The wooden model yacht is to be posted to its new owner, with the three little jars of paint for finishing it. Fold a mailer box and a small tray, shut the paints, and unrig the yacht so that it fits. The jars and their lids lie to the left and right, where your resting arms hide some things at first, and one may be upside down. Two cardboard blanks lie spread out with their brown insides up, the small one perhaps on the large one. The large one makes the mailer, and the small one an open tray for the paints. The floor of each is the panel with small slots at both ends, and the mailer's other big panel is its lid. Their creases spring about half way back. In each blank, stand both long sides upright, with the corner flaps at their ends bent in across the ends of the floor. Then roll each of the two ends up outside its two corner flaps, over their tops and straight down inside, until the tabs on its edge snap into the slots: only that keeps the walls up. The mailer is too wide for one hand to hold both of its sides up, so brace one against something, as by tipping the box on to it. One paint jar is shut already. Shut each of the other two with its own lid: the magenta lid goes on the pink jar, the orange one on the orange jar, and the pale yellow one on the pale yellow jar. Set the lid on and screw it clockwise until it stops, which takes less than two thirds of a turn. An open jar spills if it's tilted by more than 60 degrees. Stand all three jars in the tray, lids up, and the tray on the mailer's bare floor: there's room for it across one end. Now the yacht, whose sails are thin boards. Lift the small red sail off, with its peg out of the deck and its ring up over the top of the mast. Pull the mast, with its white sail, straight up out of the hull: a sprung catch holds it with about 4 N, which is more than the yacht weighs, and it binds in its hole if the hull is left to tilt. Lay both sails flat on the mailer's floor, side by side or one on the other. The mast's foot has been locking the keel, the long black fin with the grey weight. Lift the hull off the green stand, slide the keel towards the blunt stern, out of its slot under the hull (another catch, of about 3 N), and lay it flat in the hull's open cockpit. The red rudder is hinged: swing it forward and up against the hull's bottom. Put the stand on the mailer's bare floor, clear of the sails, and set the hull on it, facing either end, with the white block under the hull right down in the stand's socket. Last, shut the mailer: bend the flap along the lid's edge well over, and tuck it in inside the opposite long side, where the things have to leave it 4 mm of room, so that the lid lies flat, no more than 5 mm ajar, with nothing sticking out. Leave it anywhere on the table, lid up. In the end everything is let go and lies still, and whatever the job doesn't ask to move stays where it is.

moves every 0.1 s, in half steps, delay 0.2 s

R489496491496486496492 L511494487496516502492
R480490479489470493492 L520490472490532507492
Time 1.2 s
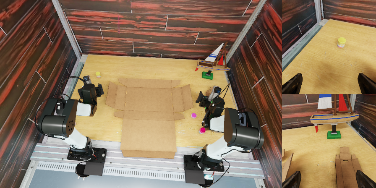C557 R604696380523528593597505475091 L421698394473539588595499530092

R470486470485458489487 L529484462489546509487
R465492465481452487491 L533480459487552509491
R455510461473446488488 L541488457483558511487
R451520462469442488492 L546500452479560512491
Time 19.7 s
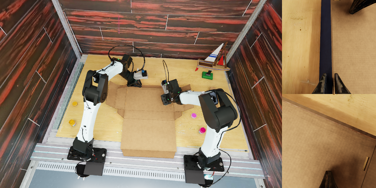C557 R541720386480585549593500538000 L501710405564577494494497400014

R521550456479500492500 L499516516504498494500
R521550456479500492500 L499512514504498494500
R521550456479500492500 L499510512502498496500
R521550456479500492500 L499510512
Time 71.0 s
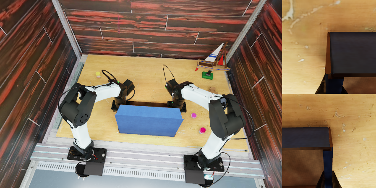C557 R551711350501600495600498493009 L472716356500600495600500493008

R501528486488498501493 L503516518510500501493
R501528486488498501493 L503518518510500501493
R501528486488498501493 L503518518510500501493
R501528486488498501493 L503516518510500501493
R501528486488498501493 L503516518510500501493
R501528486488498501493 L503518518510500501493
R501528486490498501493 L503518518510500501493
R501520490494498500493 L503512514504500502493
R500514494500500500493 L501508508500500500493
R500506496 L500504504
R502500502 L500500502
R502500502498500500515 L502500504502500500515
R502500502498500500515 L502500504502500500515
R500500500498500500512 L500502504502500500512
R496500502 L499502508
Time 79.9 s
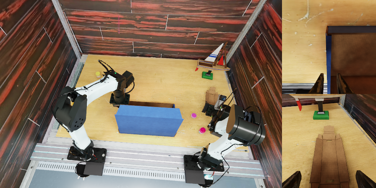C557 R615710369525544587596500472091 L472700356501600496600499493022

R526540522509514535500
R515540517508508523500
R507536513507504513500
R503524508505500508500
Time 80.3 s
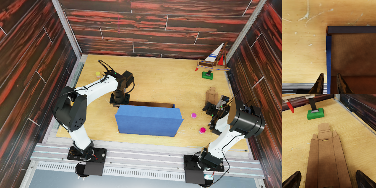C557 R618715372525545586593515465091 L472700356501600496600499493022

R502508506
R502506502
R502508500
R494510500
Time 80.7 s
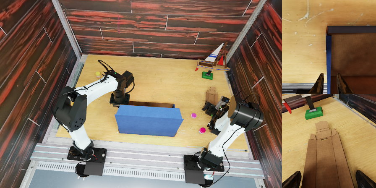C557 R619718374524544587592519465091 L472700356501600496600499493022

R484510503
R476510506
R472510506
R480510502
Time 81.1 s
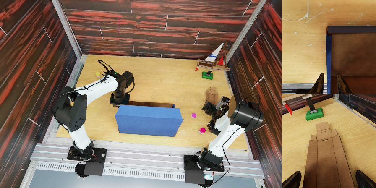C557 R618718374523543587592521466091 L472700356501600496600499493022

R494512496
R499512492496506498500
R499514492493500492500
R499518492491496485500
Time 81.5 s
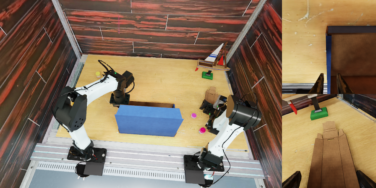C557 R615717376522543588592521467091 L472700356501600496600499493022

R499524492488492479500
R499526492488490473500
R499524492488488471500
R500520494488486469500
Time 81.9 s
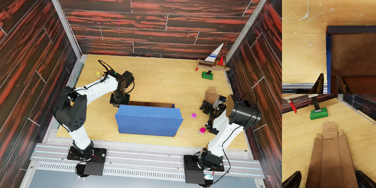C557 R615718376523543587593516468091 L472700356501600496600499493022

R502520494490490475500
R502524494493492483500
R502526494493496488500
R500520494493496492460
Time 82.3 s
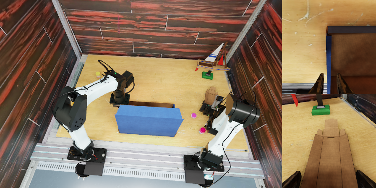C557 R615720375523543587596505472091 L472700356501600496600499493022

R499520492494498496460
R499526488490500499468
R497534484486500501490
R497532484486500501495
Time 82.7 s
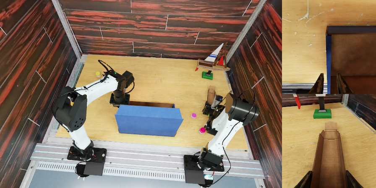C557 R616719377523539589597502474050 L472700356501600496600499493022

R497532484486500501500
R497532484486500501500
R497532484486500501500
R497532484486500501500
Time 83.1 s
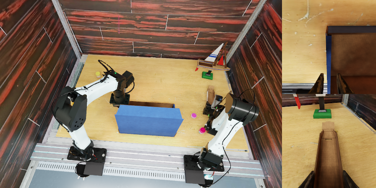C557 R616719377523539589597501474044 L472700356501600496600499493022

R497532484486500503500
R497532484486502503500
R497532484486502503500
R497532484486502503500
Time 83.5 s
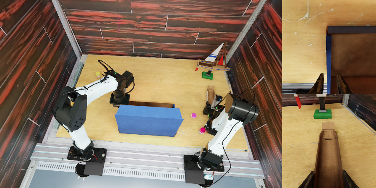C557 R616719377523538589597500475044 L472700356501600496600499493022

R497532484486502503500
R497532484486502503500
R497532484486502505500
R481506487486492503500 L505500508500496500500
R465480493486484503500 L507500515500492500500
R461472493486482503500 L509498517500490498500
R440470505492470503500 L514492527502486496505
R419474516498458502500 L517486533504484494505
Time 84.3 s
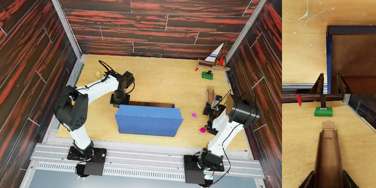C557 R615718375522542588597499476044 L472701356499600494600500494022

R427480516500464502500 L514486531504486496500
R421466522506458502500 L514488529504486496500
R418456526508454499500 L516488529504484496500
R432456527510462499500 L514486525504486496500
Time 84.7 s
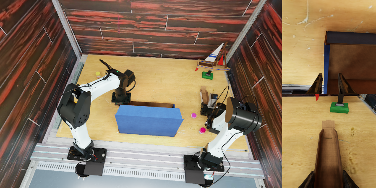C557 R606717375508548587600500491044 L474701359501600494600499499026

R424450532512458499500 L514488529504484496505
R418448532512454501500 L514488531502482496505
R432448531514462501500 L512490527502486496500
R426444532514458501500 L512490527502484496500
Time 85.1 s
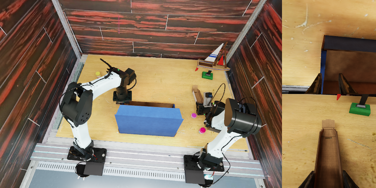C557 R596716377492550586600501509044 L476701362502600494600498504029

R418446530512454501500 L512488527502484496500
R430448527514460501500 L512488525502486496500
R422448528514456501500 L512488527502484496500
R416454525512454501500 L510490527502482496500
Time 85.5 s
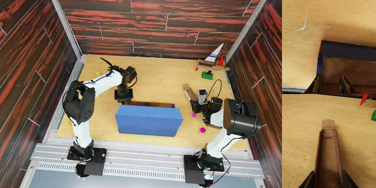C557 R586714380475550583596502528044 L477702366503600495599497510030

R428454524512460501500 L510490525502486498500
R421456522512458501500 L510490527502484498507
R415464521510454503500 L512492529502484496507
R429468518510462503500 L508490523502486496500
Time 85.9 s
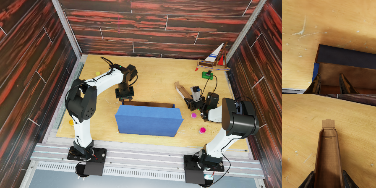C557 R576711382460549577589501546044 L479702369505600495599496516032

R421472518508456503500 L508492525502484496500
R415478517506454504500 L510492529502484496500
R429476518508462503500 L512490527502486498500
R421478514508456503500 L512492527502486498505
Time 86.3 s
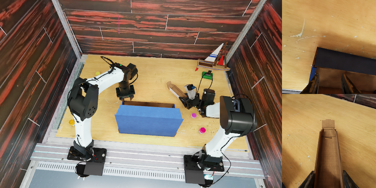C557 R566710385446549569579501561044 L480702371506600495598495521036

R417484512506452506500 L510492527500484496505
R431482513506462506500 L508490523500486496500
R419482510506456506500 L508492525500484496500
R414486507506454506500 L508494525500482498500
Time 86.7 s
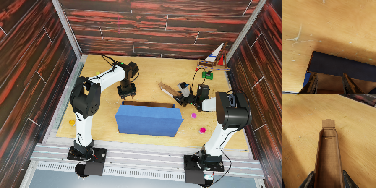C557 R556711388434549557566501575044 L482703375507600496596494527041

R429484510506460506500 L508492521500486498500
R422486508506456506500 L508494523500486498505
R418488506504454506500 L506494526500484496505
R430486507505462508500 L506492524500486496500
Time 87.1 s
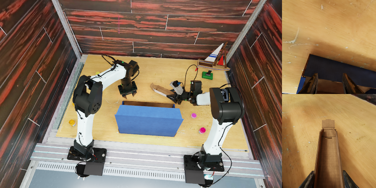C557 R545713390425549544551501586044 L483703378508600496594494532042

R420488502503456508500 L506494526500484496500
R418490498501452508500 L508494527500484498500
R432486503503462508500 L508494523502486498500
R423488496503458508500 L508496523500484498505
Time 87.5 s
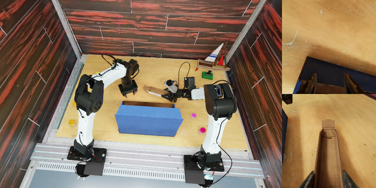C557 R536715392418549530534501594044 L484704381510599496592493537045

R419490490499452508500 L506496524500482496505
R432488497499460508500 L506496524500486496500
R455490489499472508500 L506498526500484496500
R480492475497486508500 L508496529500484496500
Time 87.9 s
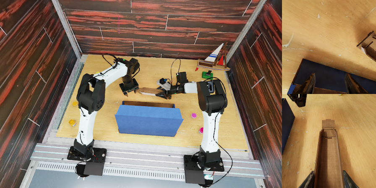C557 R525716395414549514516500599044 L485705383511599496590492543049

R487490483497492508500 L511496533502482496505
R487486491499494508500 L511498533500480496505
R489486491499494508500 L508500531500480496505
R489484491499494508500 L509500533500480496500
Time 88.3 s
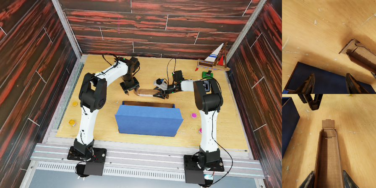C557 R522717394413549507509500600044 L486706387512599496587491549052

R489496491499494508500 L506502532500480496500
R487508491499494508500 L506502532500478496500
R490514495499496508500 L506502532498478496505
R492512497500496506500 L509500533498478496505
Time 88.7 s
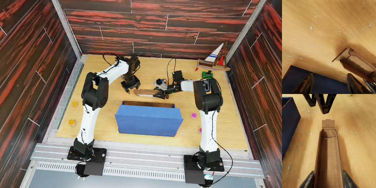C557 R522718394413548507508501600044 L488707391514599497583490555055

R494510498 L506498526496468496500
R496514498 L501494512494458498500
R496514498 L498492504492450499500
R498514498 L498492504492446501500
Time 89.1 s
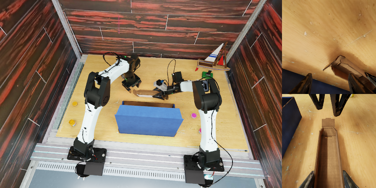C557 R521719393411546505506501600044 L489709395516599498576490564059

R498514498498500498507 L498492504492444501500
R500514498498502498507 L498492504490444501500
R500512498 L498492504490442501500
R500506500 L498490504490442501500
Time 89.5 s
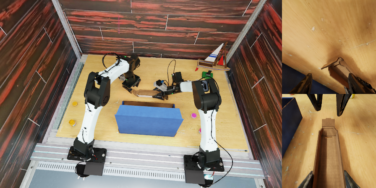C557 R521720393411545505506501600048 L489709395516599497559493581059

R500506500 L498492504490442501500
R500506500 L498492504490442501500
R500506500498502498491 L498492504490442501500
R500504500498502498491 L498492504490440501500
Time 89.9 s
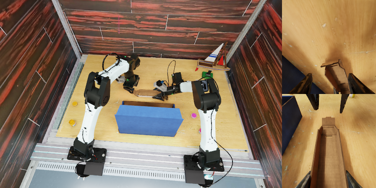C557 R521720393411545505506500600050 L489709395516599497536497593059

R500504498496500498495 L502500504492456501500
R500504498 L506504504496470500500
R500504498 L508510503498484500500
L512512503500490500500
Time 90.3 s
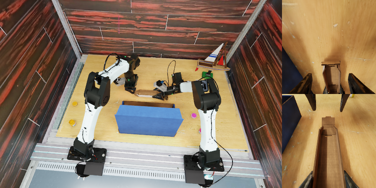C557 R521720394411545506506500600044 L489709395516599497513500599059

L512516501498494500500
L512520499
L510518497
L510510497
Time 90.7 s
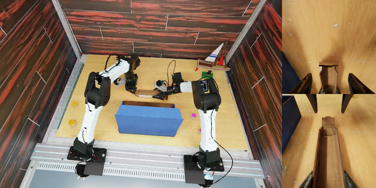C557 R521720394411545505506500600044 L490710396516599498508500600059

L510504497
L508502495
L508502495
L508502495
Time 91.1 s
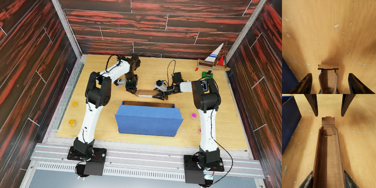C557 R521720394411545505506501600044 L490711396516599498507501600059

L506502496
L504502498
hold
hold
hold
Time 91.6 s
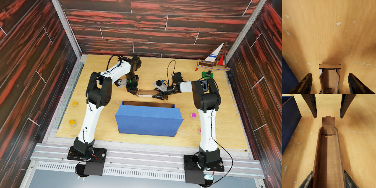C557 R521720394411545505506501600044 L491712395516599497507501600059

hold
L508504501502500496500
L516510499501500492500
L520516498501500490500
L520518494499500490500
L516512497499500492500
L512512499
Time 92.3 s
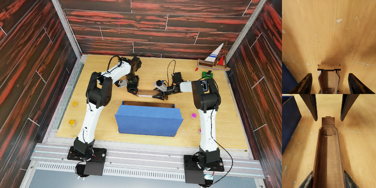C557 R521720394411545505506501600044 L493714396518598498507501600059

L508516497
L506524496
L506526494
L504520494
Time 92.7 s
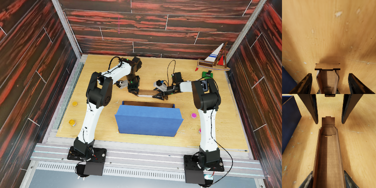C557 R521720394411545505506501600044 L494714396521598499507500600059

L504514494
L502508494
L502508494
L502508494
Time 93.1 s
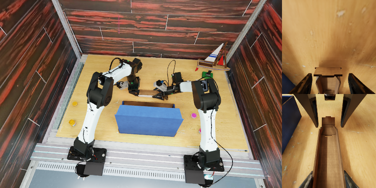C557 R521720394411545505506501600044 L495716396521598498507500600059

L502506494
L500504494
L500502498
hold
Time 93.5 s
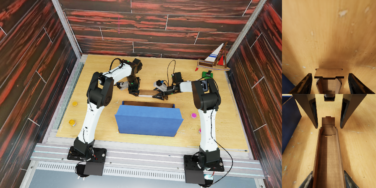C557 R521720394411545505506501600044 L495717395521598498507501600059

hold
hold
L500498502500500500479
L500498502500500500479
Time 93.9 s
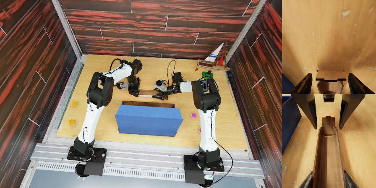C557 R521720394411545505506501600044 L495718395521598497507501600059

L500498502500500500488
hold
hold
hold
